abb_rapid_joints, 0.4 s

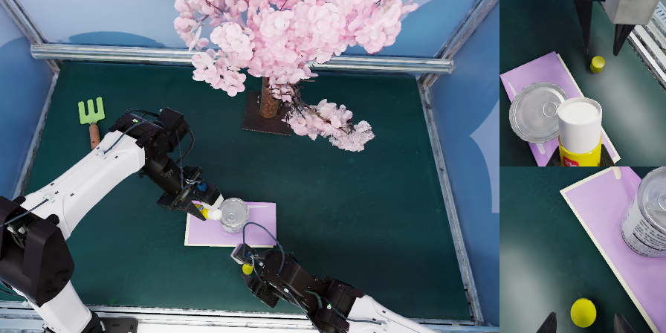R joints 61 65 23 -4 0 0, 148 -47 62, 35 60 -72, 86 -51 0, 44. L joints -25 109 88 -76 44 95, 251 61 141, -37 -59 -72, -87 48 6, 24. Camera 41 -32 843, 42 0 -91, 4 -100 2
T_ROB_R: MoveAbsJ [60.8,65.1,22.9,-4.1,0.2,-0.2], vmax, fine, tool0;
T_ROB_R: g_MoveTo 44.0;
T_ROB_L: MoveAbsJ [-24.7,109.1,87.9,-76.2,43.9,95.4], vmax, fine, tool0;
T_ROB_L: g_MoveTo 24.3;

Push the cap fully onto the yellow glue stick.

T_ROB_R: MoveAbsJ [60.8,65.1,22.8,-4.0,0.2,-0.2], vmax, fine, tool0;
T_ROB_R: g_MoveTo 44.3;
T_ROB_L: MoveAbsJ [-24.4,109.7,88.4,-74.8,45.0,96.7], vmax, fine, tool0;
T_ROB_L: g_MoveTo 0.0;
